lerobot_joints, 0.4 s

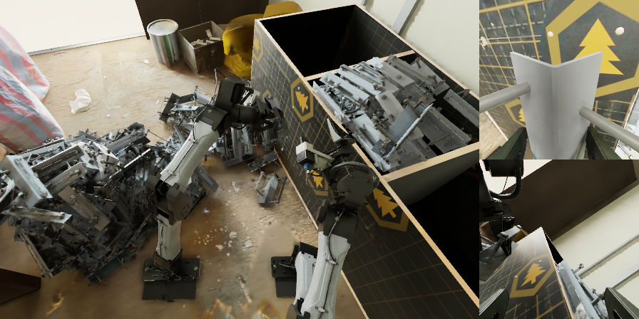R joints -21 38 54 3 -37 -49, 250 -219 472, 92 29 25, -6 -55 84, 90. L joints -31 113 126 -43 42 -65, 384 -135 379, 20 -91 -36, 1 -37 93, 56. Camera -166 0 964, 56 -2 -83, -2 -100 1
{"right_j1.pos": -20.9, "right_j2.pos": 37.8, "right_j3.pos": 53.9, "right_j4.pos": 2.5, "right_j5.pos": -36.6, "right_j6.pos": -48.6, "right_grip.pos": 97, "left_j1.pos": -31.4, "left_j2.pos": 112.6, "left_j3.pos": 126.1, "left_j4.pos": -43.1, "left_j5.pos": 42.4, "left_j6.pos": -64.9, "left_grip.pos": 60}

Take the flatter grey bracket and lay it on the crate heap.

{"right_j1.pos": -20.9, "right_j2.pos": 32.7, "right_j3.pos": 39.5, "right_j4.pos": 10.5, "right_j5.pos": -43.3, "right_j6.pos": -56.6, "right_grip.pos": 98, "left_j1.pos": -31.4, "left_j2.pos": 112.6, "left_j3.pos": 126.1, "left_j4.pos": -43.1, "left_j5.pos": 42.4, "left_j6.pos": -64.9, "left_grip.pos": 16}
